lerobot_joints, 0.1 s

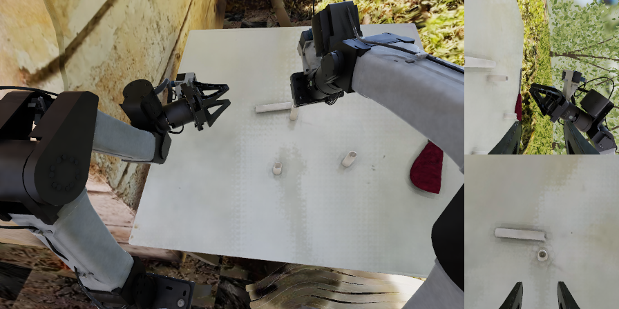R joints 19 113 92 -35 0 0, 481 -63 129, 53 19 -83, 33 -94 0, 37. L joints 5 111 43 67 60 -90, 431 122 154, 57 -82 -1, 3 1 100, 45. Camera 58 3 553, 47 16 -87, 18 -98 -8
{"right_j1.pos": 19.0, "right_j2.pos": 112.7, "right_j3.pos": 91.9, "right_j4.pos": -34.7, "right_j5.pos": -0.3, "right_j6.pos": -0.3, "right_grip.pos": 40, "left_j1.pos": 5.1, "left_j2.pos": 111.2, "left_j3.pos": 43.0, "left_j4.pos": 67.0, "left_j5.pos": 60.4, "left_j6.pos": -90.1, "left_grip.pos": 48}

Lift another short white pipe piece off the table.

{"right_j1.pos": 21.3, "right_j2.pos": 104.2, "right_j3.pos": 80.1, "right_j4.pos": -31.9, "right_j5.pos": -0.7, "right_j6.pos": -0.8, "right_grip.pos": 48, "left_j1.pos": 5.1, "left_j2.pos": 111.2, "left_j3.pos": 43.0, "left_j4.pos": 67.0, "left_j5.pos": 60.4, "left_j6.pos": -90.1, "left_grip.pos": 48}
